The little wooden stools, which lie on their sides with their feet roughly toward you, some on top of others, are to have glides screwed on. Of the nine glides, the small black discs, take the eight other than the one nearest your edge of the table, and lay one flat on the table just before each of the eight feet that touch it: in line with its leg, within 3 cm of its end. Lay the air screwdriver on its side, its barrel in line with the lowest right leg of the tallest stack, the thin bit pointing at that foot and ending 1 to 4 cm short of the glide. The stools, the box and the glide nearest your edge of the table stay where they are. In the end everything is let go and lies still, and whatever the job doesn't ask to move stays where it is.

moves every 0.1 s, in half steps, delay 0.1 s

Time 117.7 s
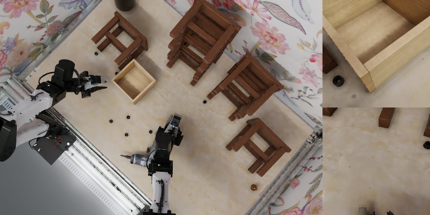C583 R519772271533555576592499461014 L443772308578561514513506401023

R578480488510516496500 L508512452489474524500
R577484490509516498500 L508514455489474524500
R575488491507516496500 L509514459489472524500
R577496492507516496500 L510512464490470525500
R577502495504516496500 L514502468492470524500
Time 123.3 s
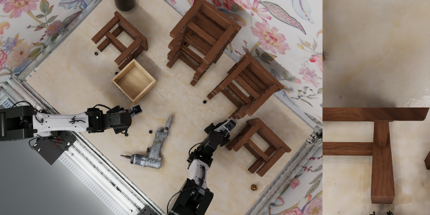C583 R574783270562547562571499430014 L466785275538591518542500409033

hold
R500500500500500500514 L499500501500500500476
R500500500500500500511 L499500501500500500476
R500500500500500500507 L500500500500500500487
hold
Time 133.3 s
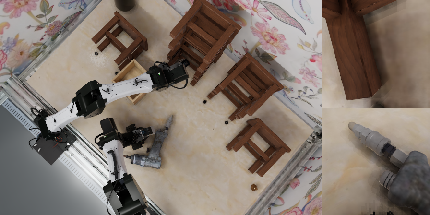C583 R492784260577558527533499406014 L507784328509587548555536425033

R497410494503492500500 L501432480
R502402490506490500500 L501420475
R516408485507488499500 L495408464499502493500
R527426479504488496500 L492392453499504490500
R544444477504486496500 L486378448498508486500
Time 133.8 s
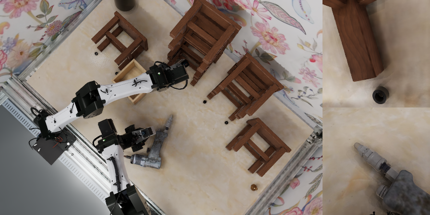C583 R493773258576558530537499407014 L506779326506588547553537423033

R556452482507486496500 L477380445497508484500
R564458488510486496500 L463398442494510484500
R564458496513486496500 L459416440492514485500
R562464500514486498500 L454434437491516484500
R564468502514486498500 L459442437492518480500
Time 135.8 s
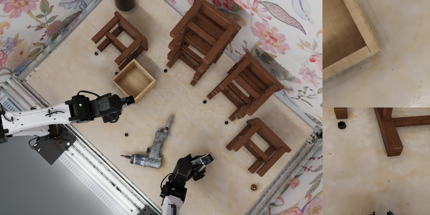C583 R551776233571555543556493417014 L458765285536591520530509405033

R554476521522468491500 L461514451494516481500
R545478526522470491500 L465512453494516481500
R537474532522472491500 L471510459495514483500
R528470537520474490500 L479504465497514484500
R515462538520476490500 L494496476496510487500
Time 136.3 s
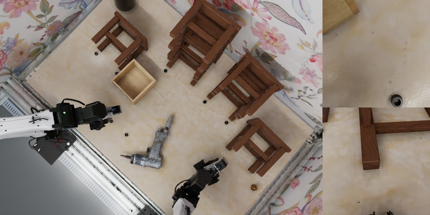C583 R563780229567555549562495421014 L447772277542590514523504403033

R511462542522480488500 L497496479498508489500
R509462543522484488500 L497496479498508489500
R511466542520486490500 L491498478498508489500
R512462537519488491500 L494496481496506490500
R515456538520490490500 L497494484498506491500
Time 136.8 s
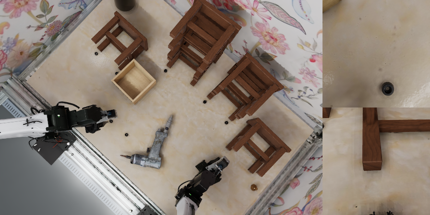C583 R564783230564555553566495425014 L444773274545589511519502402033

R516454539522490488500 L495496483498506491500
R516458539520490490500 L494498481498506491500
R515460538520490490500 L495496483498506491500
R512456537520492490500 L499494487499504493500
R511452536520492490500 L502492490497504494500
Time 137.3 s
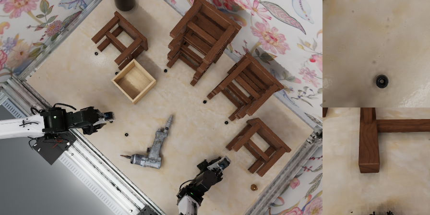C583 R566784230564555553566495425014 L441774272547588510517501402033

R508452536520492490500 L503492492497504494500
R508450536520492490500 L505492493497502494500
R507452534520492490500 L503492494
R507454534519492491500 L503492494
R506458530516492491500 L503494494
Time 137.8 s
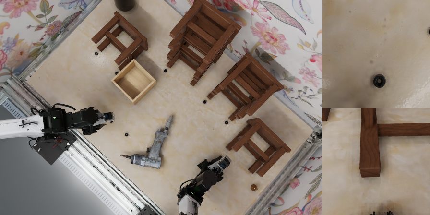C583 R567783231565553555566496425014 L442774271548588509517501401033

R503468521513494494500 L503496497
R501478513507496496500
R500486506
R501490501
R501492499
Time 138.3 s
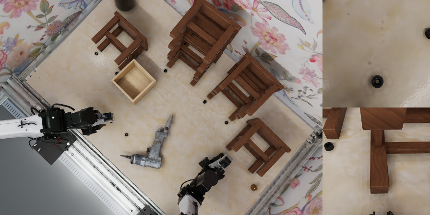C583 R567779235564548560569499427014 L442774271549587508516500401033

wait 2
R500504497
R500506497
R499506499
R499506499
R499506499
R499506499
R499504499
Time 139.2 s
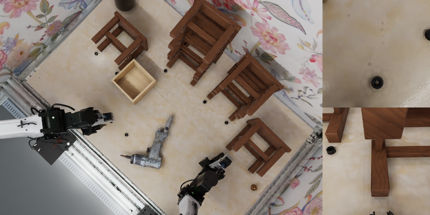C583 R567778235564547561569499427014 L442774271549587508516500401033

hold
hold
hold
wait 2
R506508503 L508518500
R510516508 L515532502
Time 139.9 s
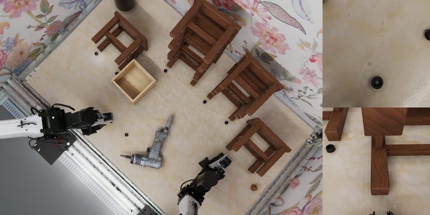C583 R567778235564547560569499428014 L442774271549587508516500401033

R512520511 L520542504
R511524509 L522534504
R510516508 L525522504
R511508506 L527510506503500492500
R511506506504500496500 L521510505503500494500
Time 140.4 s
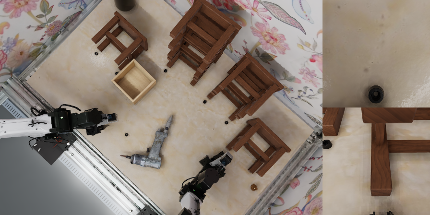C583 R569782236564549560569498428014 L444781271547588507516500401033

R511506506 L515514505
R510508505 L514516504
R510508505 L514516504
R510506505 L511512503
R508506503 L510506505
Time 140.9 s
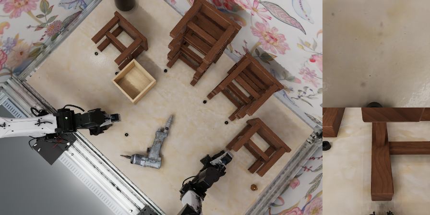C583 R570783237564548560569498428014 L447784271548587507515500401033

R506504500 L505502506
R504502499 L501502504
R504504499 L500502503
R504504499 L498504504
R503504497 L498502504
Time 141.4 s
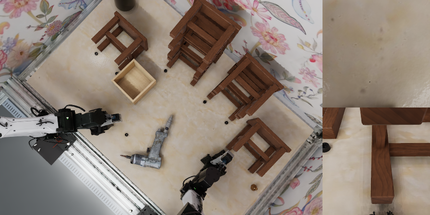C583 R570783238564547560569499428014 L448784271549587507515500401033

L498502504
hold
hold
R499504499
R499504499
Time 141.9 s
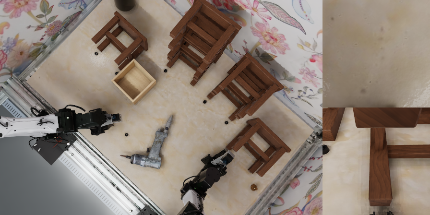C583 R571783238565546561569499428014 L448785271549587507515500401033

R499504499
hold
R499504499
R499502499500500500514 L499500499500500500477
R500500500500500500511 L499500499500500500477
R500500500500500500507 L500500500500500500487
hold
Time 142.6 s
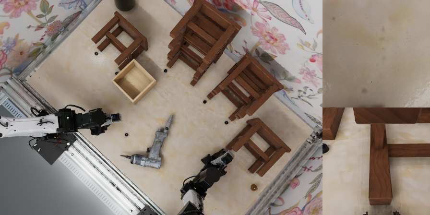C583 R571783238565546561569499428025 L447785271549587508516500401014

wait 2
R493482495500500500508 L500484500500500500505
R486464488500500500508 L500470500
R474448483500500500505 L510458502
R466438480 L524450505
R450456486496496504500 L542454511504502499500
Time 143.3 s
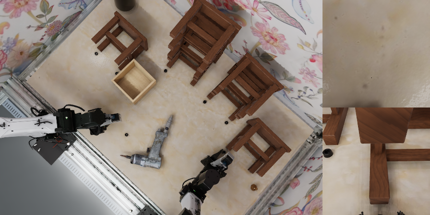C583 R569777236565544561569499428033 L448782271548587508516500401014

R435482491492494510500 L552462512
R418504499487492512500 L561472517506504503500
R411512500485494513500 L568470519507504502500
R408512500485494513500 L574468519510504499500
R412508499487496512500 L575466521510504499500
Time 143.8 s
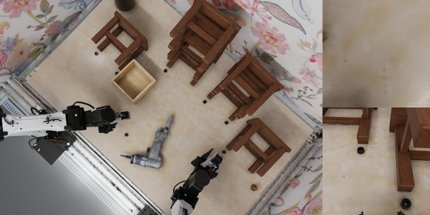C583 R556771238559547566575499434033 L458777274547588509514502401014

R414508494487498512500 L574466522510504499500
R415510493487498512500 L574466522510504499500
R416510490485500511500 L571470522508504500500
R417508489487500509500 L571474522508504500500
R420506489487500509500 L571478525507504502500
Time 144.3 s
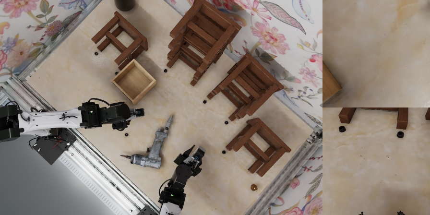C583 R537770242549553569581500442033 L473772278548587513513507401014

R423502492488500508500 L570482526507506502500
R425496495487502506500 L571486530508506500500
R425490501490502507500 L569490535507506499500
R426484502491502505500 L568494536507506499500
R428484501491502505500 L569494537507506499500
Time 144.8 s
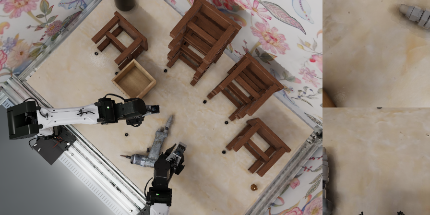C583 R518771244540561568586499449033 L487770282548587515510511401014

R429486499490502504500 L570496536506506497500
R429486499490502504500 L570498536506506497500
R429492499489500502500 L569500537506508497500
R429500497487500501500 L569502537506508497500
R429504497487500501500 L570502539504508499500
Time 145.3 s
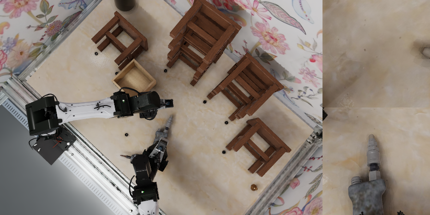C583 R501769247532565568590501456033 L500771290549585517507515401014

R428504498487500501500 L569504537504508499500
R429504499489500499500 L569504537504508499500
R429504499489500499500 L565506536504510499500
R431508498489500499500 L565506536501510499500
R432508499490500501500 L565508536501510499500
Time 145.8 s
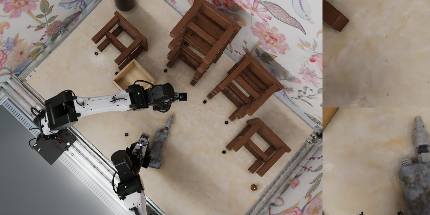C583 R483771249525571566593501464033 L514773298551584519505519402014

R459504497493502498500 L544506522500508500500
R463504495493502498500 L539510516500508500500
R466504496493502498500 L536512513499508501500
R458504498493500498500 L543510518500506500500
R472502496 L529510514
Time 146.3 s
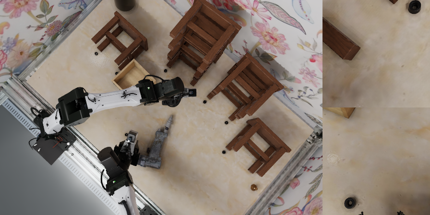C583 R472773250521575563594501467033 L523774303553583519502522402014

R478502493 L518514508
R481502493496502496500 L515514505
R479502495 L519512507
R482500495496500496500 L517514506
R487498495 L515512505
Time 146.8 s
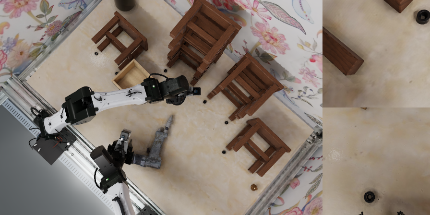C583 R466775251519576562595502469033 L527776304552583519501522402014

R487496495 L514512506
R485498495497502497500 L517510506
R483500494497500497500 L515510508
R490498492 L513508505
R496498493 L508506503
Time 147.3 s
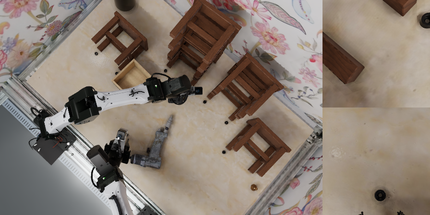C583 R462775251518576562596502470033 L529778305552583519501522402014

R499496493 L507506502
R499496493 L507504502
R499496493 L507504502
R499496493 L504504502
R500496494 L503504500
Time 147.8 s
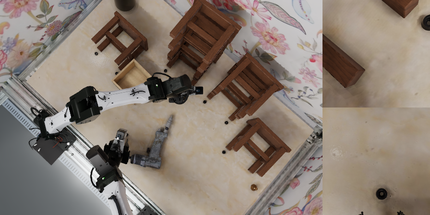C583 R462775251518577562596502471033 L529778305552583519501522402014

R504498496
R506498497
R507498499
R504498502
hold
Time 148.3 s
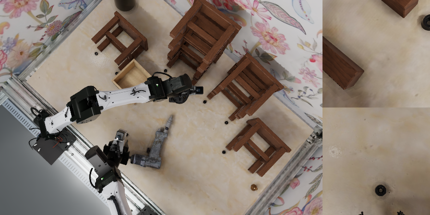C583 R462775250519577561595500470033 L530779305552583518500521402014

hold
hold
hold
R502514511 L506506503
R506528522 L511514503
R507534529 L514518506
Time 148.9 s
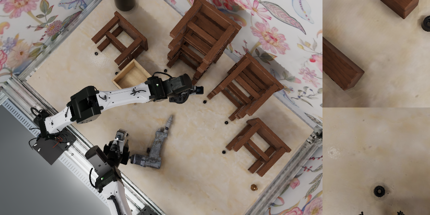C583 R462776251520577561595499470033 L530779306553583518500521402014

R507532529 L510520505
R506522527 L510516505500502500500
R503516524 L508510503
R502516520 L508506503
R502516517 L507504505
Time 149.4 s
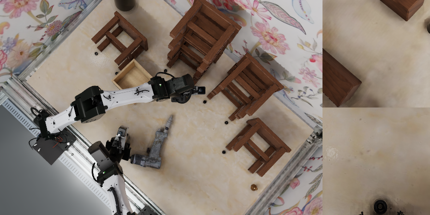C583 R463781254521577561595498469033 L532782306552584517499521402014

R502516517 L507504505
R503518516 L508506506
R502516514 L505506506
R498510510 L501504504
R497506506498496504500 L500502503
